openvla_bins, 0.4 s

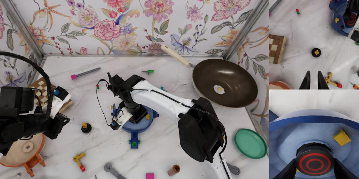R -1 115 725, 8 49 87, -70 -60 40, 66. L -246 106 563, 27 8 96, 87 40 -28, 14. Camera 696, 1 -58 -81

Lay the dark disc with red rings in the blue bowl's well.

128 131 131 128 128 128 163 128 128 128 128 128 128 38
